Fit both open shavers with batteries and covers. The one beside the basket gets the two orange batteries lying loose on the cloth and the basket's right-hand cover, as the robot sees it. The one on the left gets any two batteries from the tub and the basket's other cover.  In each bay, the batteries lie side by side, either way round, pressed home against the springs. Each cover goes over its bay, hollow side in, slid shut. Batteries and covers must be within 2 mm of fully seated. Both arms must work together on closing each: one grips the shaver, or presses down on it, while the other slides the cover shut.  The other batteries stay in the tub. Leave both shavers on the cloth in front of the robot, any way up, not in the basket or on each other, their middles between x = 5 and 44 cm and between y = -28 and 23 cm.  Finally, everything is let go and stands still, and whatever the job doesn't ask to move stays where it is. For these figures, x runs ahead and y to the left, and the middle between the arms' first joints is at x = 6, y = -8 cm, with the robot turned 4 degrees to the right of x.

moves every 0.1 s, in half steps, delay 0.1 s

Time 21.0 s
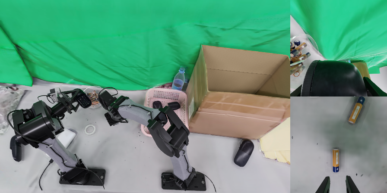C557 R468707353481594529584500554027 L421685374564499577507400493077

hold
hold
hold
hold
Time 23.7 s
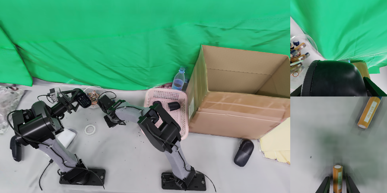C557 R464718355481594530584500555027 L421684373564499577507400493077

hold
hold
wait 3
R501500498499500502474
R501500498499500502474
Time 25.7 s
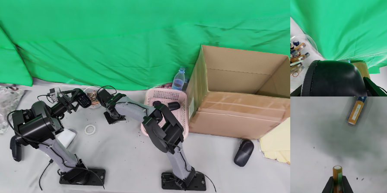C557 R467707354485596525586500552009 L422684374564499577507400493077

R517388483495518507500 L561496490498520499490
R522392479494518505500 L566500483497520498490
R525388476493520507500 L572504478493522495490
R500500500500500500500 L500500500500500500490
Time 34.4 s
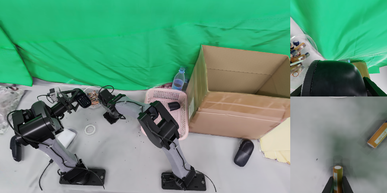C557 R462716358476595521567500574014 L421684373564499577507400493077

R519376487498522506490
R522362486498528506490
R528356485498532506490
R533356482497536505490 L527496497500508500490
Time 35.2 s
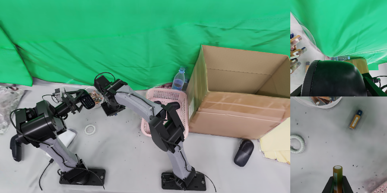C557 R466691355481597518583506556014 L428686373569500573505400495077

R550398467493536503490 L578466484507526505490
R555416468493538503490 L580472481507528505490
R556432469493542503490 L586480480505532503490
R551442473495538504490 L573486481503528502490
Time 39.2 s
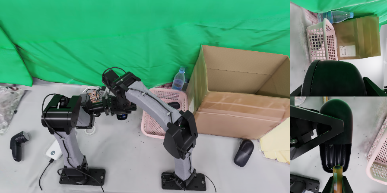C557 R481677346488599512598510515014 L478690365596499526502400491077

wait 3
R500506510
R499512519503498502490
R501520523
R499526522
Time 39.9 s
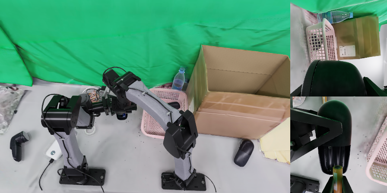C557 R482678347488598513598510515014 L478690365596499526502400491077

R498524513
R498530506
R499530504
R500530503
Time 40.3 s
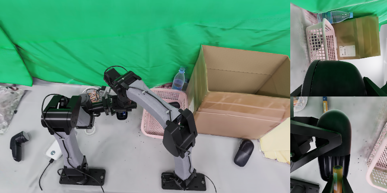C557 R481679350487598514598511515014 L478690365596499526502400491077

R499528504
R500528507
R500524507
R500520510
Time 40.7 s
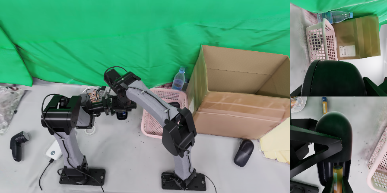C557 R481681351487598514598511515014 L478690365596499526502400491077

R501516506
R500510503
R499506502
R497504500
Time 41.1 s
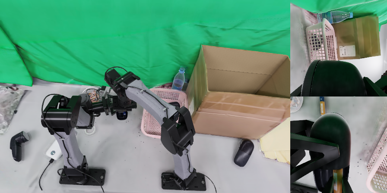C557 R481683352488598513598510515014 L478690365596499526502400491077

R497504500
R497504500
hold
R500504500
R501504498
R500504497
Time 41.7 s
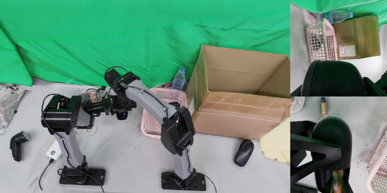C557 R481683352487598514598510516014 L478690365596499526502400491077

R500504497
R500504497
R501504498
R501504498
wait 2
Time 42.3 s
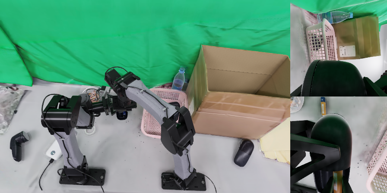C557 R481683352487598514598510516014 L478690365596499527502400491077

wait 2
R501500498500500500514
R501500498500500500508
R501498498500500500506
hold
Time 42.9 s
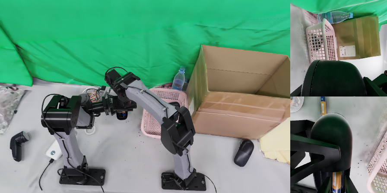C557 R481684352487598513598511516023 L478690365596499527502400490077

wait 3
R501494498
R501492498
R499484492507500500500
R498476486513502502500
R500476480518504503500
R503474478522506503500
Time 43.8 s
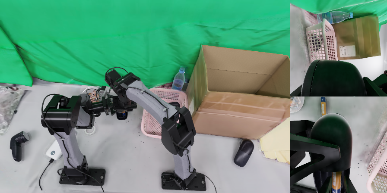C557 R481684352487598515598511516022 L478690365596499527502401490077

R501472481527508504500
R501470488528510505500
R501470496531512508500
R499470502527512507500
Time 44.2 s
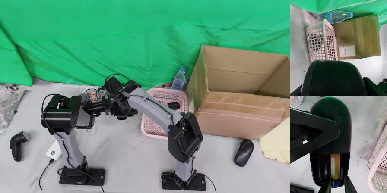C557 R482684347487597521598509516022 L478690365596499527502401490077

R498470506523510506500
R497470510517508504500
R499474509514506505500
R498474506512506504500
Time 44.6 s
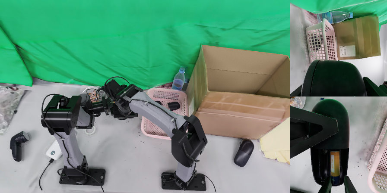C557 R482683346487596526598509515022 L478690365596499527502400490077

R498474506512506504500
R498476503509504504500
R498482503508502503500
R498492503
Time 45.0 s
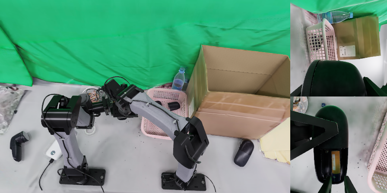C557 R482680347486594531599510513022 L478690365596499527502400491077

hold
hold
hold
hold
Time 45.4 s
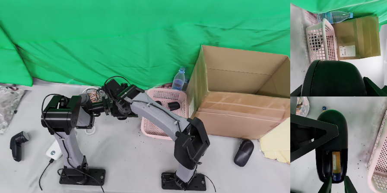C557 R482679347486594532599510513022 L478690365596499527502400491077

R500504497500500500487
R498504496500500500487
R498506496500500500494
R498506496
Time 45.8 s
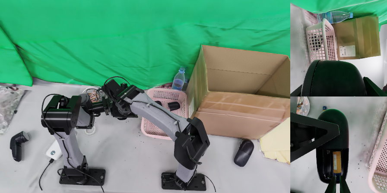C557 R482680347486594532599510513008 L478690365596499527502400491077

R502512501
R502516504
R503518507
R503520510
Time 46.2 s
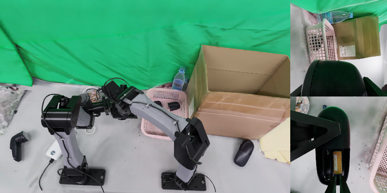C557 R481681347486593533599510513008 L478690365596499527502400490077

R503520507
R503524507
R501526506
R501526506
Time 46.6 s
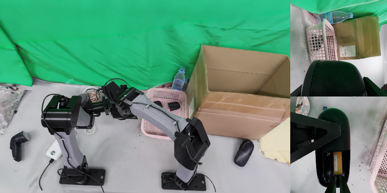C557 R481682347485593534599511513008 L478690365596499527502401490077

R499530504
R498536503
R498536503
R499534502
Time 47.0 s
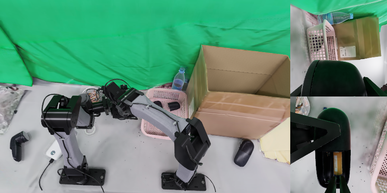C557 R481682348485592535599511513008 L478690365596500528502401490077

R500532503494500498500
R500532503494500498500
R499532502494500498500
R499532502494498498500
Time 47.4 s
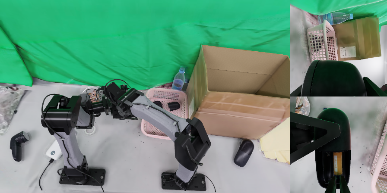C557 R481682348485592535598511513008 L478690365596500528502401490077

R499532502494498498500
R499532502492500497500
R499532502492498497500
R499532502492498497500
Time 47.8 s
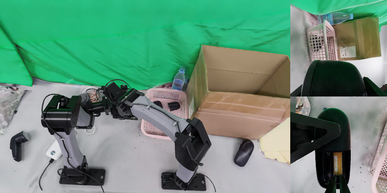C557 R481683348484592536598512513008 L478690365596500528502401490077

R499532502492498497500
R500524500495500497500
R500524500495500497500
R502524501495500497500
